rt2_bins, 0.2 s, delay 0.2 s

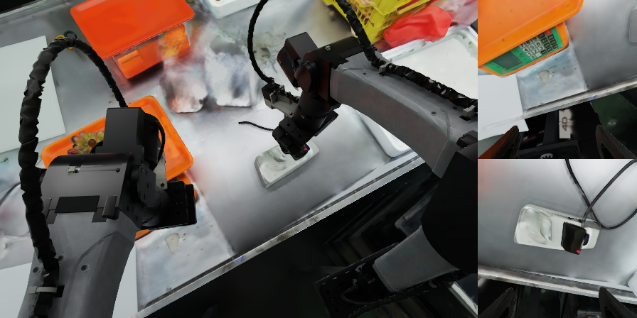R 328 -201 168, 0 0 -100, 33 -94 0, 83. L 267 109 241, 7 -2 -100, -26 -97 0, 77. Camera 137 26 729, 33 -14 -93, -39 -92 0

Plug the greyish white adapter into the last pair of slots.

1 128 128 128 128 128 128 25 128 128 128 128 128 128 46
